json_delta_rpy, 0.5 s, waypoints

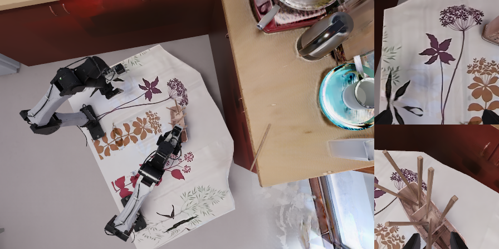R 413 3 282, 62 44 -65, 57 -82 -1, 32. L 273 324 307, 45 -1 -89, 0 -100 1, 92. Camera 439 -45 1285, 3 6 -100, 90 -44 0

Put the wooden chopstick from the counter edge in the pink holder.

{"right": {"position": {"x": 36.3, "y": -66.6, "z": 1.3}, "rotation": {"roll": 23.1, "pitch": 0.1, "yaw": -14.4}, "grip": 0.48}, "left": {"position": {"x": -0.1, "y": -0.1, "z": 0.1}}}
